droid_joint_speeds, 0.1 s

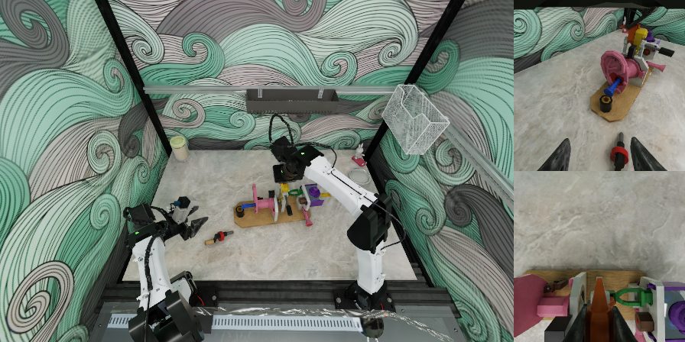R joints 38 117 117 -66 14 27, 399 -34 202, 47 7 -88, 16 -99 1, 24. L joints 33 52 36 -46 66 60, 232 273 194, 66 -66 -36, -71 -71 0, 59. Camera -132 66 861, 65 1 -76, 1 -100 0

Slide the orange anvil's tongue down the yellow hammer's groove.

[0.00, -0.01, -0.01, 0.02, 0.00, 0.00, 1.00, 0.00, 0.00, 0.00, 0.00, 0.00, 0.00, 0.37]
